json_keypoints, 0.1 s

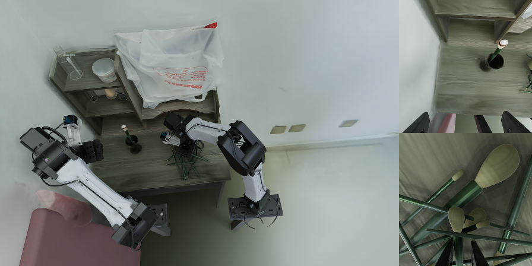R 254 30 29, 4 9 -100, 90 -43 0, 21. L 186 341 274, 56 5 -83, 9 -100 0, 77. Camera -152 -14 965, 47 -2 -88, -8 -100 -2
{"right": {"points": [249.6, 19.5, 148.1, 236.0, 38.6, 28.6, 272.9, 21.2, 28.6]}, "left": {"points": [118.2, 335.0, 372.6, 189.9, 292.5, 273.5, 181.3, 389.5, 273.5]}}

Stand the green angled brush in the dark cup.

{"right": {"points": [249.2, 18.6, 147.0, 234.5, 37.4, 27.6, 271.5, 20.3, 27.3]}, "left": {"points": [118.0, 335.2, 372.5, 189.7, 292.2, 273.2, 181.0, 390.2, 273.3]}}
